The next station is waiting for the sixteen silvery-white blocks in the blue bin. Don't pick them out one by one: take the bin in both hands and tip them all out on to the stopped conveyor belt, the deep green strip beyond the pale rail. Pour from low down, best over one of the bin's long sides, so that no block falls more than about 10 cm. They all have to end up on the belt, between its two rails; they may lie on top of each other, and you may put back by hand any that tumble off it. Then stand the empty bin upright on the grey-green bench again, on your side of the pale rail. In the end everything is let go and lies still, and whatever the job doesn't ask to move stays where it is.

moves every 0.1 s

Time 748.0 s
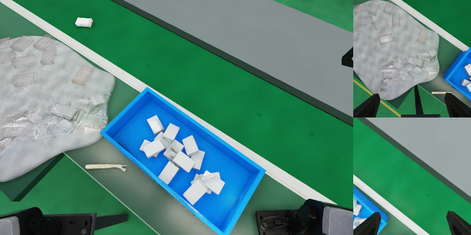C565 R588564312499588548600499503092 L414563305499588548600501502092

R496509494497502501493 L508507502498502501493
R491517489493504502493 L516514503496504501493
R486527481489506504488 L525522505493506502489
R481530476488508504491 L528524507493506503492
R482529472488510504495 L526524509493505503500
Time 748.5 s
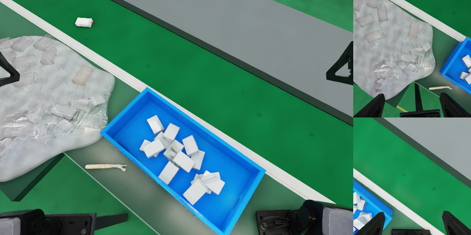C565 R584573309497593538600504500080 L423570306502592540600502491078

R482529470487511504492 L525525510493504504493
R483529469486512504492 L525526510493504504493
R483528469485512503494 L523524509493504504500
R483528467484512503491 L523525509493504504493
R482529464483513504491 L524526509493504504493
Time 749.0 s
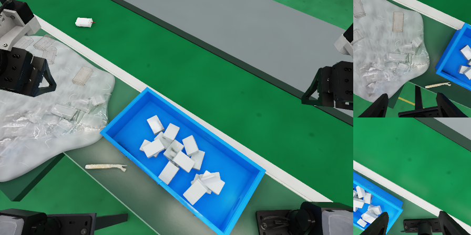C565 R577584302495597524599508490071 L433580308501595530598505480069

R485526465484512503495 L523524507493504504500
R483525464483512504491 L523525507492505504492
R481525463482513504492 L523526507492505504492
R482522465484511504495 L520523506493504504500
R480522462482512505491 L522524505492505504493
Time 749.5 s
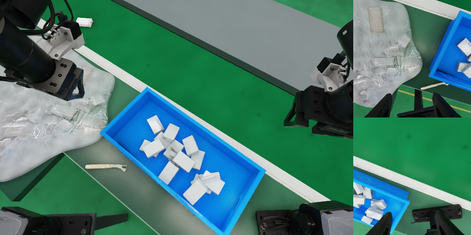C565 R570595293494600507597508476061 L444590311500598519595506469058

R478521460481513506491 L523526505491506504493
R479518463483511506495 L519522504492505504500
R478517462482511507491 L521521505491506504493
R476518460480513508491 L522520506491507504493
R479514465482511507495 L519514506493506503500
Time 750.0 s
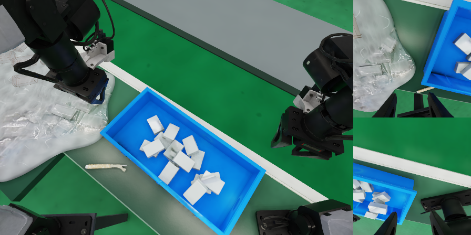C565 R563605282487598488592507462047 L454602313496600505591506458045

R477514464481511507492 L520517504492508503492
R474514463480512507492 L521517504491509503492
R478512467482510506494 L518513503493508503500
R478510468482511506500 L516515499491509503500
R478509471483511506500 L513513497490508503500
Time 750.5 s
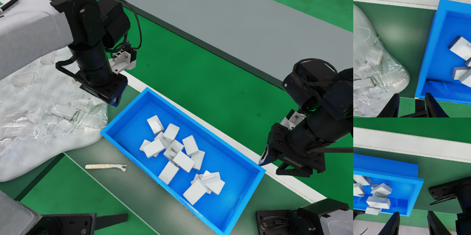C565 R556611273479594474587506451040 L461609316492600498586505449038

R478510469482510506500 L514512498490508503500
R484506475485509504500 L509509494491506503500
R486503478486508504500 L506507490490506503500
R487502479487507504500 L504504490490505503500
R488502477486506503500 L505504491490505503500
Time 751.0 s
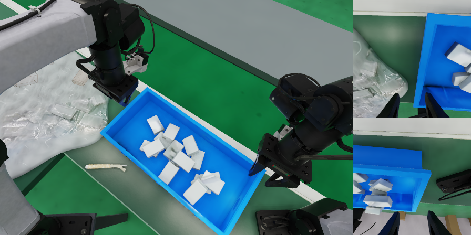C565 R550615267472590466583505444040 L465614318490599494582504443038

R489501478487505503500 L504505489490505503500
R490500480487505502500 L503504488490505503500
R491500480488505502500 L503502488491504503500
R492500479488504502500 L503502489491504503500
R492500479488504502500 L503503488491504503500
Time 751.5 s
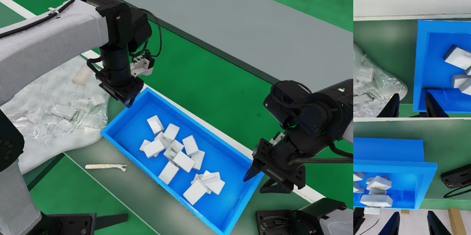C565 R548616264468586461580503440040 L467617319488599490580504440038

R494499482489503502500 L501501488491503503500
R496498484490503501500 L499499487492502502500
R498497486491502501500 L498498487493501502500
R499497486492502500500 L498497487493501502500
R499497486492501500500 L498497487493501502500
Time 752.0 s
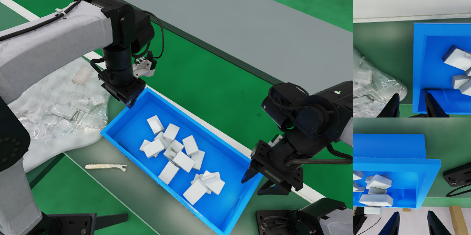C565 R546616264466585460579503439040 L468618319488599489579503439038

R499497486492501500500 L498497487493501502500
R500497486492501500500 L499498488493501502500
R501497488493501499500 L499499491495501501500
R502497490495500499500 L499500493496500501500
R502498493496500499500 L499499496
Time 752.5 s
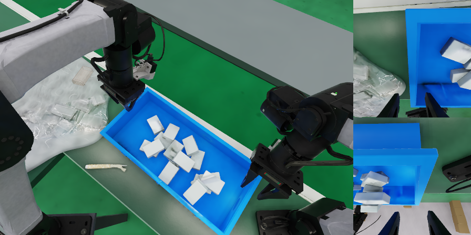C565 R546616261465583456578500438040 L467617316486598484578502438038

R502499496
R501499498
hold
hold
hold
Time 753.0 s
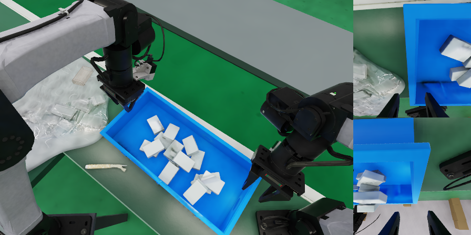C565 R546616260466582454578498438040 L467617315485597483578501438038

hold
R500509500 L500509500
R499517499 L499518498
R499526499 L499527498
R496531505504499501500 L500534499
R495528510506500502500 L503529504503500498500
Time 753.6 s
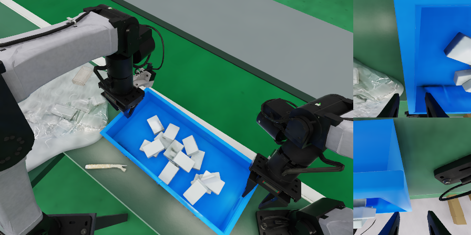C565 R548622256468580449579493439040 L466623313484597480578500438038

R494524512507500503500 L504526506504500498500
R494517513507500503500 L504519506504500498500
R494512512507500502500 L503515505503500498500
R495508511506500502491 L503511504502500498492
R496506510505500502491 L502509503502500499492
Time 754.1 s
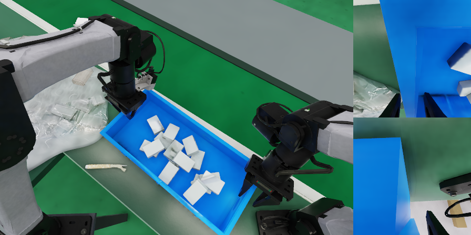C565 R547627257467581451579495439035 L467627314485597482578500438032

R497505509504500502494 L501509502
R497504508504500501500 L501508501
R497504508505500502500 L500508501
R497503507504500501500 L500506501
R498502504503500501468 L501503502501500499469
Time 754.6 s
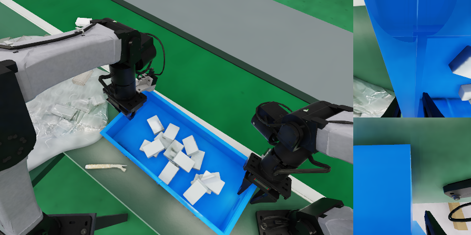C565 R546628259466582453579497439032 L467629314485597482578500437030

R499501503502500500468 L501501502501500500469
R500500501501500500488 L500500500501500500489
L498500502
L498500502
L498500502
R502494500 L499494502
R502487501501500499497 L499488502
R503479503502500498497 L501480504503500499496
R505472504503500497497 L502473506504500498496
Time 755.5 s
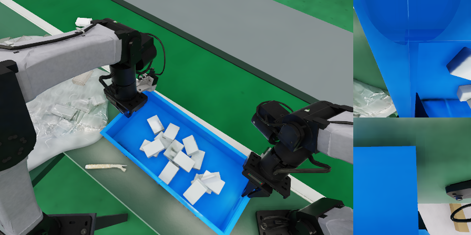C565 R546627260466582455578498438004 L468629314487598483578499438004

R505473504503500497497 L502473506504500498496
R502478503 L499475504503500499496
R500483501 L496478501
R499485501 L495478500
R499485501 L495478500
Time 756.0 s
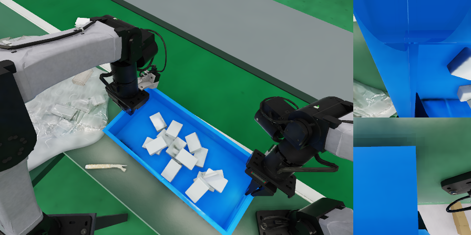C565 R547624260468584457578497437004 L469627316489598484578499437004

R499485501 L495478500
R499487500 L495480498
R498492499 L494484497
R498496499 L494488496
R498498498 L495492497
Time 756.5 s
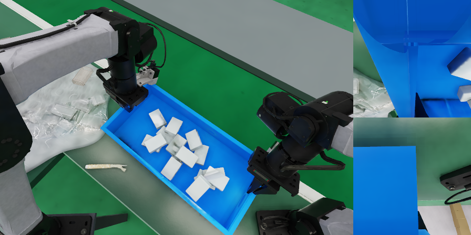C565 R547621261469585458578498438004 L469623316489598486578500438004

R498499498 L496495497
R499499498 L498497499
hold
hold
hold
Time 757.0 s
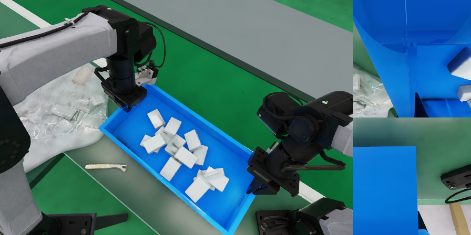C565 R547621261468585457579499438004 L468622315488598485578500438004

hold
R506498510500499499497 L503498508501499499496
R512496520501497499497 L506496514502497498496
R517494532502495497497 L509494522503496497496
R521494536502494496497 L513499526503495496496
R524493536501494495497 L515504527502495496496
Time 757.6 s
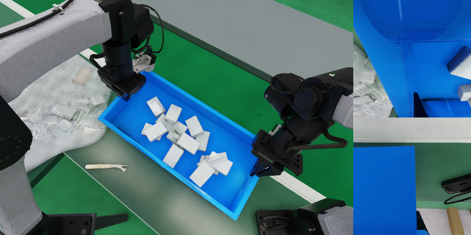C565 R549618271469586460581503442004 L468616321489599491581504441004

R521496523499495495497 L515511519499496496496
R521495523500495494497 L515511518500496496496
R521494524500495493497 L514510518500495495496
R523492532501494493497 L515508522501494494496
R520495526501495493497 L514511520501495495496
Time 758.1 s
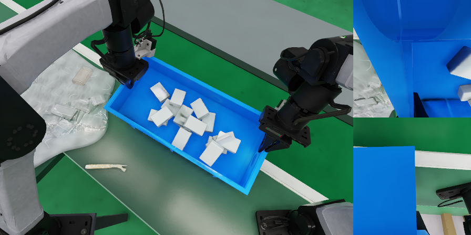C565 R556614286475590464585503448004 L471612330493600497585504447004

R520495527502495493497 L514511520502495494496
R520494528503495492497 L514510521503495494496
R521492536504494491497 L514508526504494493496
R519495530504496492497 L514510524504496494496
R519494530506496491497 L515510527506496493496
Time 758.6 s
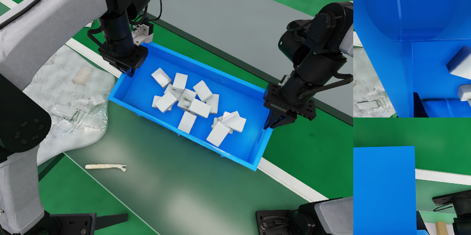C565 R559609298481593469589503454004 L472608336497600504588504453004

R519492531508497490497 L516508530507497492496
R520488541511497488497 L517505538511497490496
R519492536510498489497 L517507536510498491496
R519492538512499488497 L519507541512498490496
R519490540515500488497 L520504546515499489496
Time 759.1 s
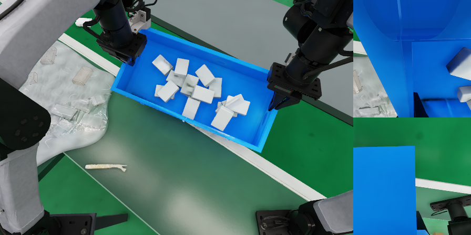C565 R562603309488597478591502458004 L473603343503599514591504458004

R520489543517500487497 L521503549517500489496
R520488545520502486497 L523501555519501488496
R520487545523503485497 L525498560522503487496
R518488542522503486497 L524498558521503488496
R518488544525505485497 L527497564524504486496
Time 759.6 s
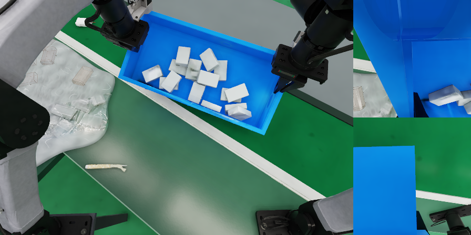C565 R565598318495600493591501458004 L476600353510595528591503458004

R520485545527507483497 L530495570526506485496
R520485541526507484497 L529495566525506485496
R522482540528508482497 L535494569527507483496
R524481540530510481497 L538492572529508482496
R523483536528509482497 L536494567527508483496
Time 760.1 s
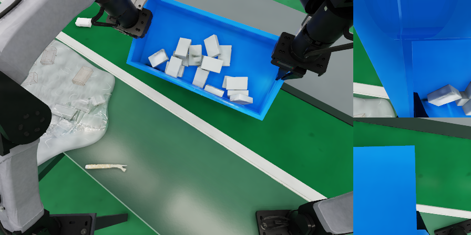C565 R567595326504599511589502454004 L480598366520587544589503454004

R523486536528510481497 L539497568527508482496
R524488538529510480497 L540498570528509481496
R522488535526509481497 L536498563525507482496
R523487537528509480497 L538495564527507480496
R524485539530509479497 L539490566529507479496
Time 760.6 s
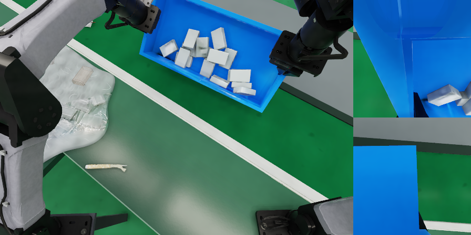C565 R570596330515596523586499448004 L486601377531579553585502448004

R528485543533509478497 L543489569532506478496
R532484546533508477497 L545488569533505476496
R534483549534506478497 L543485568533504476496
R535480551534505478497 L542480565534503476496
R532475547534504478497 L537473557534502476496
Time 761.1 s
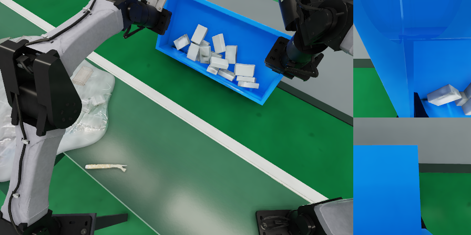C565 R576603339530587539582497443004 L497610392545563563581500442004

R527471542533502478497 L531470548533501476496
R522468533533502479497 L523466538533500477496
R518466526532502479497 L518467530532500477496
R513467519530502479497 L513470523530500477496
R508464518530502480497 L507465520530500478496
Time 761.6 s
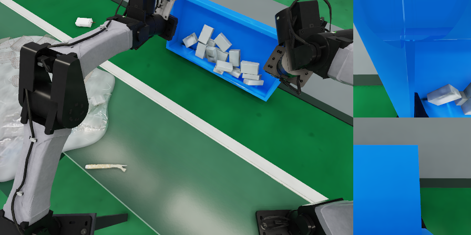C565 R580608342540576552581497441004 L503616397553547571581499441004

R504460518531501481497 L502457519531499478496
R502458516531501481497 L499453516532498478496
R499460513530501482497 L495453512531498479496
R497461510530500483497 L493453508530498480496
R495462508529500484497 L490453506530498481496
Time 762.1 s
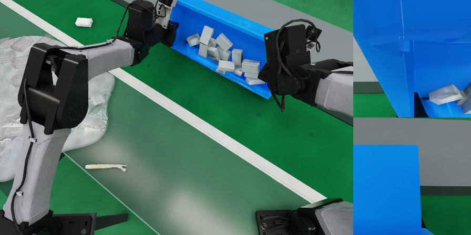C565 R580609341549560563581495441004 L504618398557530577580498441004

R494462506528500485497 L489453504530498481496
R493461505528500485497 L487452502530498481496
R492461504528501485497 L487452501530498481496
R492462502527501486497 L487453499530499480496
R492462500527501486497 L487454498530499480496
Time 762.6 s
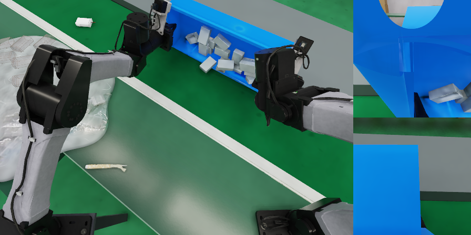C565 R578609340553546571581496442005 L502618397558517580581498442004

R493463497526502486497 L488455496531499480496
R492465495525502487497 L488458493530500480496
R492467493523502488497 L487461491529500480496
R491470493522502489497 L486462490529499481496
R493473494519502491496 L486464490527499483496
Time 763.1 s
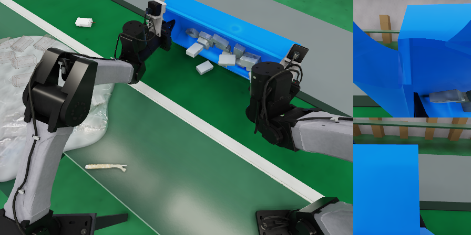C565 R576604338557526578581495442005 L501614396558498581581498442004

R492474493519502492496 L485465488526499484496
R492473490519502492496 L485464485526499483496
R494477490516502494496 L487468486523500485496
R497481490512502496496 L490475486520500487496
R501486491509503498496 L492481487517500489496
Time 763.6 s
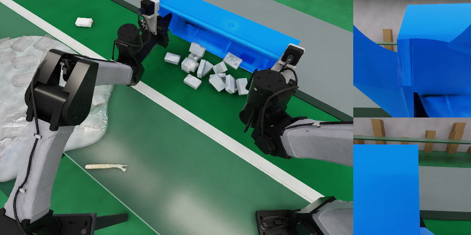C565 R573599338558511581581496442005 L498607396557483581582498442004

R502491491508503500496 L493485487515500491496
R502493491507503500496 L494488487515500491496
R502495490507503501496 L495489487514501492496
R502495492507503502496 L494487488514500492496
R502493495507502503496 L492481489514500494496
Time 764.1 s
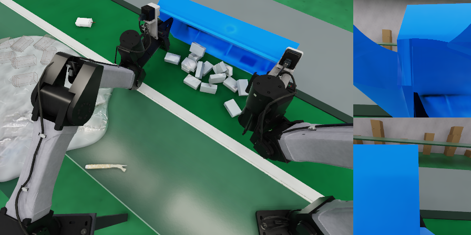C565 R573600335559509580581493441005 L499611395557481580581495441004

R502489498508501504496 L491473491515499494496
R501488500508501504496 L491469492515499495496
R501489501508501505496 L491470493514499495496
R501491501507501505496 L492472494514499496496
R502493501505501504496 L493475494512499497496
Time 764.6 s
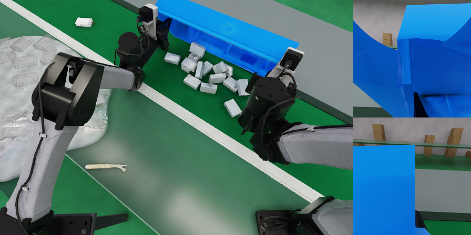C565 R572598335558507581581495442005 L498609395556477580581496442004

R503495501504502503496 L495478494511499497496
R503497501503502503497 L496482495509499498496
R503498500502502502497 L497485495508500498496
R503499500 L498489496506500499496
R502499500 L500493497504501499496
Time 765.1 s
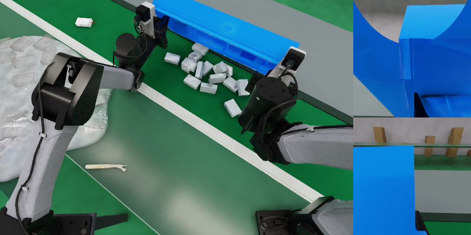C565 R572597335558505581582499442004 L497605394554469578582499443004

R502500500 L501496498
L502498499
L502499499
R502500500 L503500500
R502500500 L503501500
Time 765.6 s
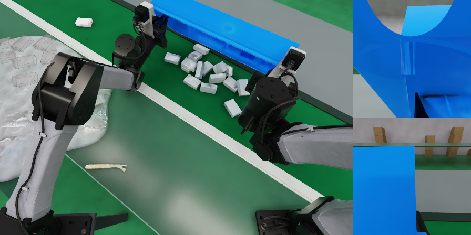C565 R572597335558505581582500442004 L496603393554467578582500443004

L503502500
L503501500
L503501500
L503501500
L502501500
L503502500
R504489502497501502497 L504492503495501503496
R506479505494501504497 L506482505492501505496
R509472507488501508497 L509475507487501509496
R513468508485501513497 L512463508484500514496
R512476503483501517497 L511466502481501517496
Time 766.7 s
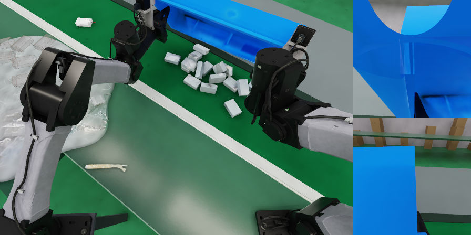C565 R573591339558516580581495442004 L497601396555478581582496443004

R511488495480501519497 L510476495479501519496
R508500486479501519497 L509490488477502520496
R507506481477501519497 L507498483476502520496
R505509476477501519497 L506502478475502520496
R503509474476500519497 L503504475475501520496
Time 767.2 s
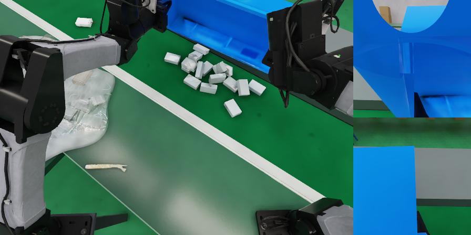C565 R575586339552549570581497441004 L498596394557512581582498443004

R499510471476500520497 L498504471475501520496
R496511470476500520497 L494503469475501521496
R492510467476500520497 L489501464475500521496
R489509464476500520497 L486499460475500521496
R486509457476500520497 L482500452475500521496
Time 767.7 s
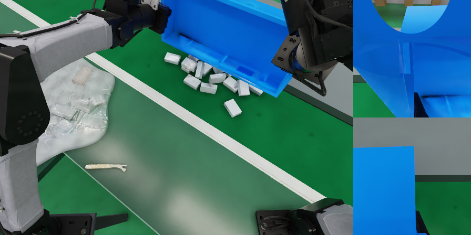C565 R575588330541575552580497441004 L498597386554543572581498441004

R484510453475499520497 L480500448474499521496
R482512448476499519497 L477504442475499521496
R480513446476499519497 L475505439475498520496
R482511452480499515497 L476504445479498517496
R481509451481499515497 L477503443480498516496
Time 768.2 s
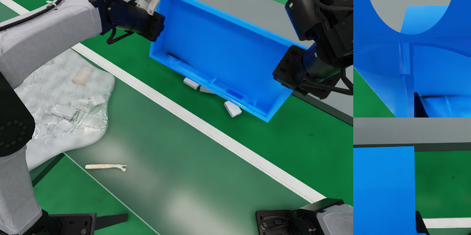C565 R570592317526591532580498440004 L492601372544569558580499440004

R481508448481499514497 L477502441480498516496
R483506450483499513497 L477499443482498515496
R483508446482499514497 L477500439481498516496
R481511442481499515497 L476503436480498516496
R482512444481499514497 L477506438480499516496
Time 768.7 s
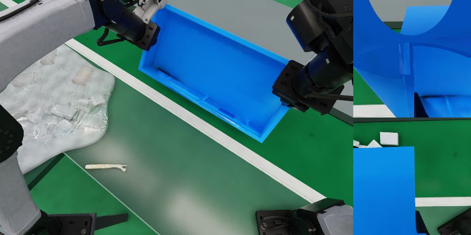C565 R566595307515597518580499440004 L487602361535581547581500441004

R480515441480499514497 L475510435479499516496
R478517438478499515497 L473513432477498517496
R479516440479498515497 L473512432478498517496
R478516438478498515497 L472512430477498517496
R477517437477498516497 L470512428477498518496
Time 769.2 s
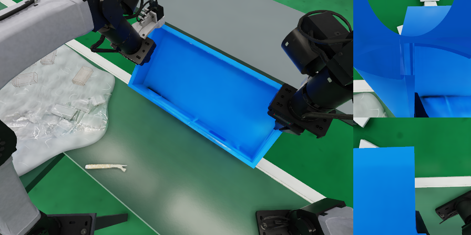C565 R561602293501600500580499439004 L482607347524592531580500440004

R478515439478498515497 L471511430477498517496
R477516438477498516497 L470512429476498518496
R476517437476497516497 L469513427476497518496
R477516440478497516497 L469511430477497517496
R476517442478497516497 L468511431477497518496
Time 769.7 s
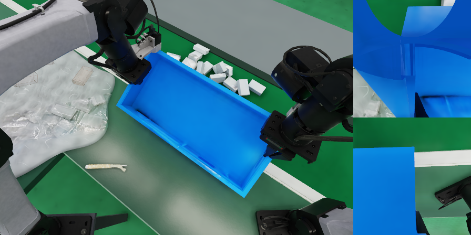C565 R556609281489598483579498439004 L477614334513598515579499439004

R477516445479497516497 L469508435478497518496
R478515448479497516497 L470507438479497518496
R481509454481496514497 L473502444481497515496
R484508459482496513497 L476502449482497514496
R486508462483496512497 L478503453483497514496
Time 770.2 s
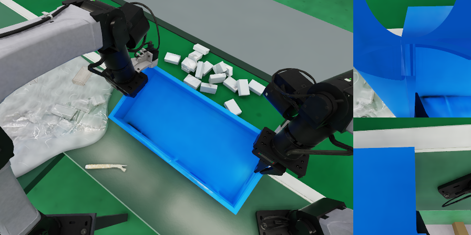C565 R551616272479594472579500439004 L472619325502600503579500439004

R487509463482496512497 L478505454482497514496
R488508463482496511497 L480506455482497514496
R489507464481497510497 L481508456482497513496
R490506464481497510497 L483509457481497512496
R491505464481497510497 L484509457481497512496
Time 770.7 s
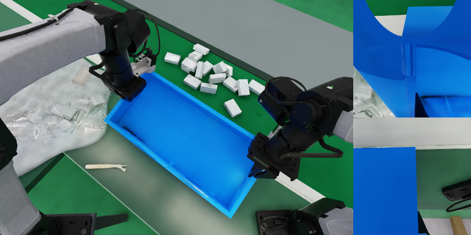C565 R549620271475591468580501440004 L469621323497600499580502440004

R491504464482498510497 L484508458481498512496
R491502465483498510497 L485505459482498511496
R492499466484497509497 L486502460484498510496
R493497468485497508497 L486500461485498510496
R494497469486497508497 L487499462486498510496
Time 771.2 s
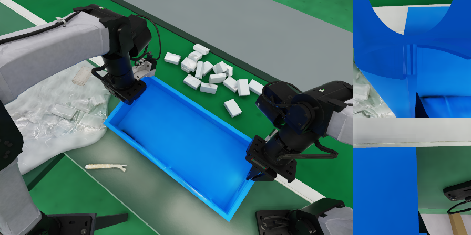C565 R548623269473589464580500440004 L469623322494600495580502440004

R494497469486498507497 L487499463486498509496
R494497469486498507497 L487499463486498509496
R495496471486498506497 L488499464486498509496
R496494476488498505497 L489498468488498508496
R497492481490499504497 L489496474490498507496
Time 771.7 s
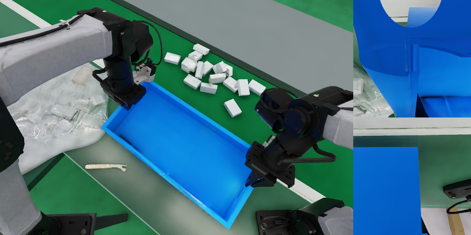C565 R548624265469586458581501442004 L468624317490599489580501440004

R497492485492500502497 L491497479491499505496
R498493488494500501497 L492496483493499504496
R499494492496500501497 L493497488495499503496
R500496495 L495498492497499503496
R501498498 L496498495
